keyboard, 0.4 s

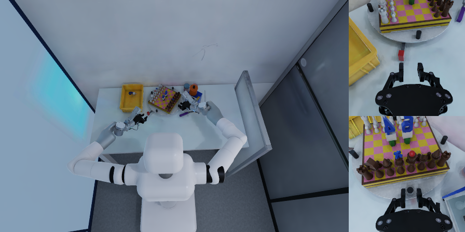R 67 1259 781, -61 61 51, 64 -1 77, 22. L -216 1253 670, 52 53 67, 79 0 -61, 27. Camera 1339, 1 88 47, 100 -1 0

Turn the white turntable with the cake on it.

R> a16 f20 e2 l1 x1
